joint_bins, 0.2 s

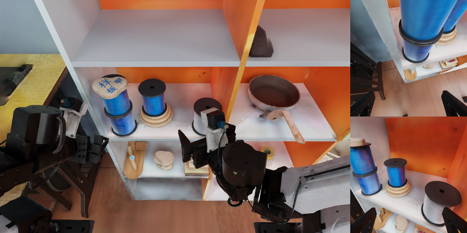R joints 67 78 13 54 43 7, 229 -61 441, 90 41 -13, 41 -91 0, 94. L joints -24 35 21 -28 -8 -7, 224 234 402, 73 -18 -66, -24 -97 0, 94. Camera -93 -10 862, 65 2 -76, 1 -100 -1

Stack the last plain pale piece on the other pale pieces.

done
